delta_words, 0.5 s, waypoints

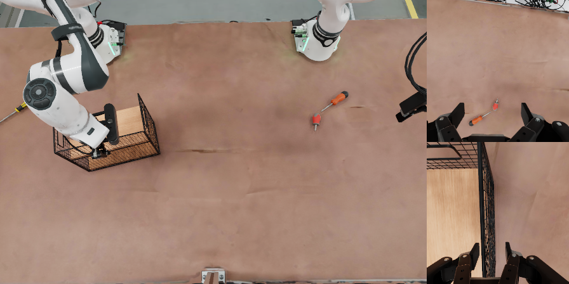R -381 825 299, 1 100 0, 25 0 -97, 45. L 478 578 278, -10 99 -6, -99 -10 -10, 89. Camera 1040, -2 93 36, 100 2 0

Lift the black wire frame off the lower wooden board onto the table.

R left 3 down 8 away 4 tipaway 0 close 40
